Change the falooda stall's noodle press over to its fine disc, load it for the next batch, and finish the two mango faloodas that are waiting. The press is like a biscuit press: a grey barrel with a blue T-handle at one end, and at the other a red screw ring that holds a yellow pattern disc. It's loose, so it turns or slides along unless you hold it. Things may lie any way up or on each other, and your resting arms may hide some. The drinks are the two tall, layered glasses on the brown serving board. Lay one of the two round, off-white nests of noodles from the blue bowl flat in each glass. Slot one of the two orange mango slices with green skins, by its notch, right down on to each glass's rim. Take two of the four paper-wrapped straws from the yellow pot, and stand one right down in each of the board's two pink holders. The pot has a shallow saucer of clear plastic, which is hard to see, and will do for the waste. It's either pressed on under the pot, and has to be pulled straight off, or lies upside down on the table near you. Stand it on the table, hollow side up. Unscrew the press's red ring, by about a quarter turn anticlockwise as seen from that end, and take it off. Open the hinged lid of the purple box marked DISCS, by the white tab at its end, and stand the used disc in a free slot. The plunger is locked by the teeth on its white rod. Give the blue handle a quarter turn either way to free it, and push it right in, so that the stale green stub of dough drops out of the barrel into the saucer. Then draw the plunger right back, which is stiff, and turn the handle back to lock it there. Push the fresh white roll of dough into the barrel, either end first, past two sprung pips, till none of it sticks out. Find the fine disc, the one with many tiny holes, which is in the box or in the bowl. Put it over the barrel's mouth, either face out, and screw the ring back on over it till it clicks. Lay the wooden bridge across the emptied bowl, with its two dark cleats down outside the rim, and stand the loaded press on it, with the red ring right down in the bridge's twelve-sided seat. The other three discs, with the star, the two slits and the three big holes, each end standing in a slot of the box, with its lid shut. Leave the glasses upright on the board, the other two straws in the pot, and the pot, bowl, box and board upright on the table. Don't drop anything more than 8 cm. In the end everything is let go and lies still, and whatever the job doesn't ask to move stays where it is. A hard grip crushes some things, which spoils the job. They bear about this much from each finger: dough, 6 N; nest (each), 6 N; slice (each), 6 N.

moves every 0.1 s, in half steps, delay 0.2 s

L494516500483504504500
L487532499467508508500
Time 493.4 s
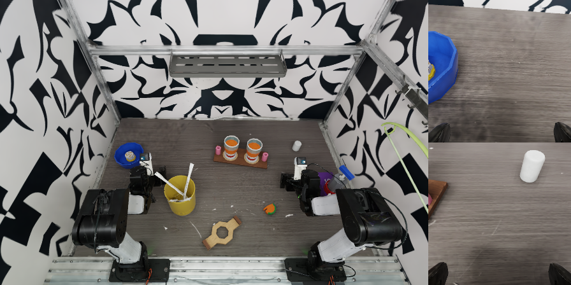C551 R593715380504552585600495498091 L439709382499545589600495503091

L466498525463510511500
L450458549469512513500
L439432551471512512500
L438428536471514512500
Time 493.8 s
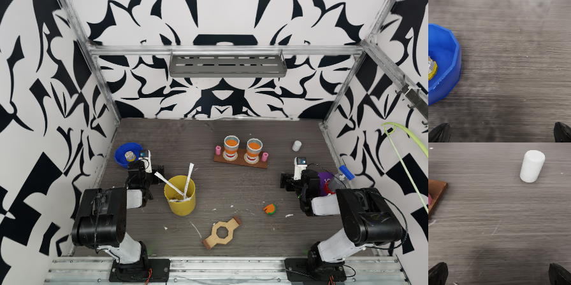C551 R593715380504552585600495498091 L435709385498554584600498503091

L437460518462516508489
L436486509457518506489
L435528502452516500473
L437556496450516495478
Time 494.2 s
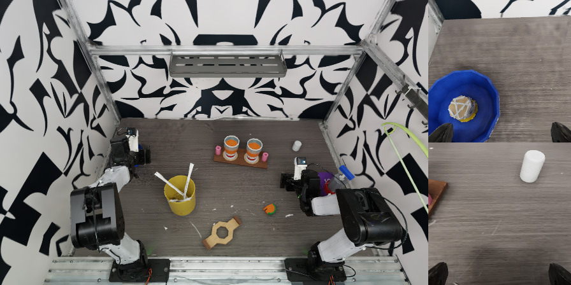C551 R593715380504552585600495498091 L422693396496560580600506501083

L445564491456514491480
L454556492463512490490
L467536491475510492495
L475522497483510493500
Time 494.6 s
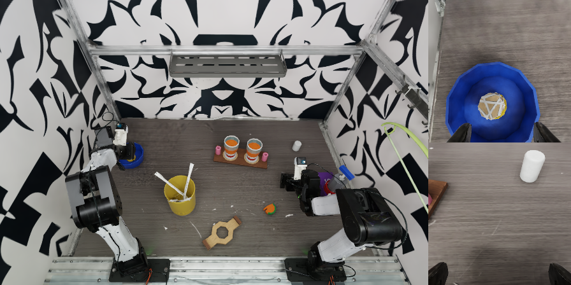C551 R593715380504552585600495498091 L408699398498575566600505498053

L491510496490508494500
L498504499493508495500
L505502498495506496500
L506500500497506497500
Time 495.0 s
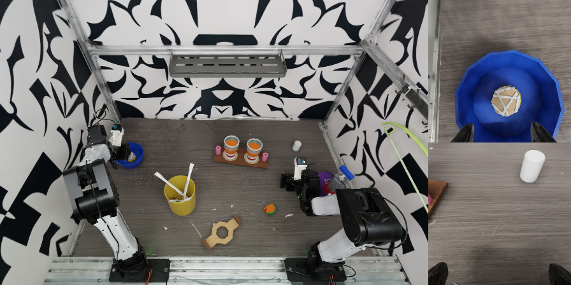C551 R593715380504552585600495498091 L403703398500580560600502496050

L504500501500504496500
L504500501500504496500
hold
hold
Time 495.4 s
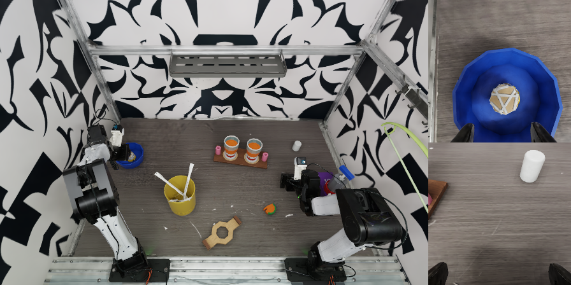C551 R593715380504552585600495498091 L404703398502581559600502495050

hold
hold
hold
hold
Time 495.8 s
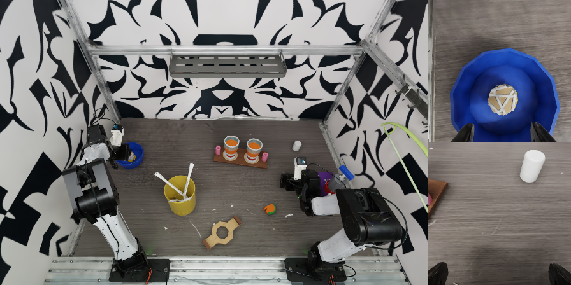C551 R593715380504552585600495498091 L404703398504581559600500493050

L500510511502492501500
L501520520504482501500
L503536525504482501500
L506548524503484503500
L505556519499488502500
L502556516497490501500
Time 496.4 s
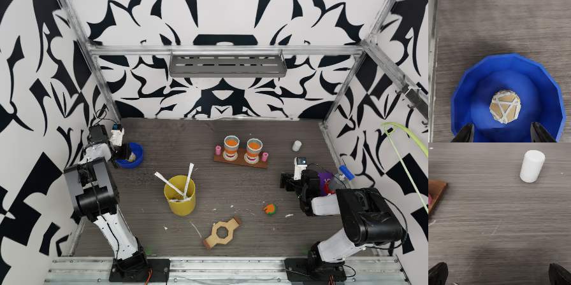C551 R593715380504552585600495498091 L404705400501580560600500498050

L501548513497492501500
L503538510499494502500
L504524506
L503514503
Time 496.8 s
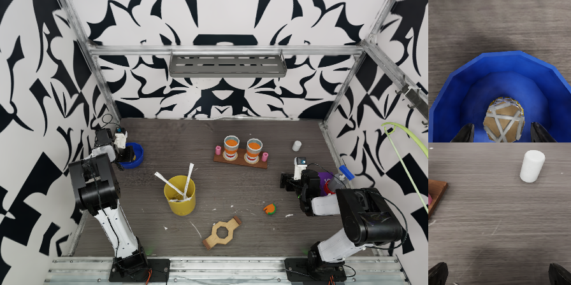C551 R593715380504552585600495498091 L404713402501581559600499500050

L504510500
L505512498
L506514496497494501500
L504514495497494501500
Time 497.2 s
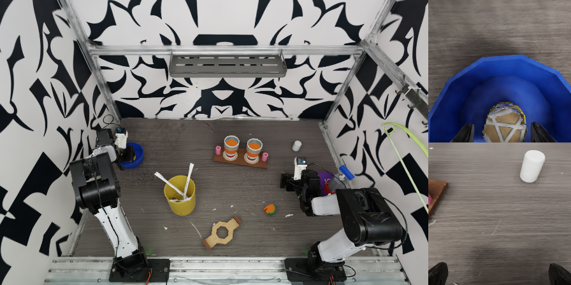C551 R593715380504552585600495498091 L404714404500580560600500500050

L504512495
L501508498
hold
hold
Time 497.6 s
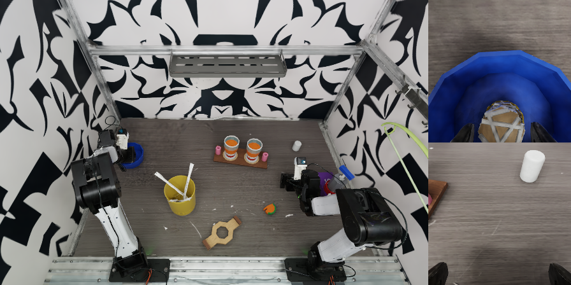C551 R593715380504552585600495498091 L405715403499581559600500502050

hold
hold
hold
L501500498500502500487
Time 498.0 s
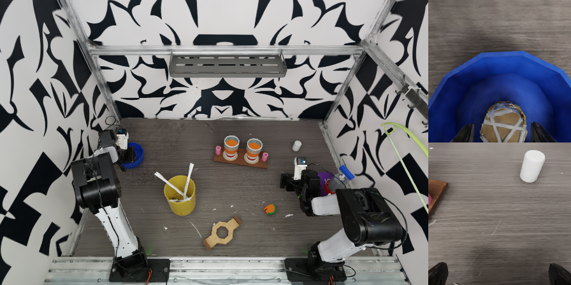C551 R593715380504552585600495498091 L404715403498581559600500503050

L501500498500502500487
L501500498500502500493
hold
hold
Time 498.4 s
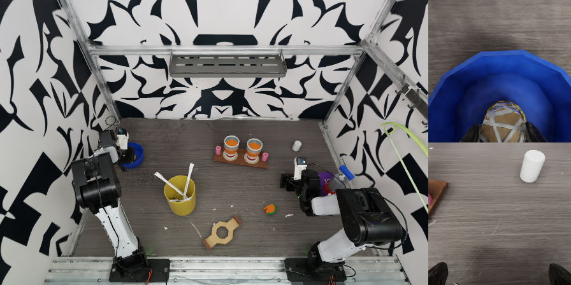C551 R593715380504552585600495498091 L405716403498581559600500503039

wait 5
L506488490494500498500
L510478480489500496500
L506448485491500496500
L502416490496498499500
L530380521508504501500
L558348554521510506500
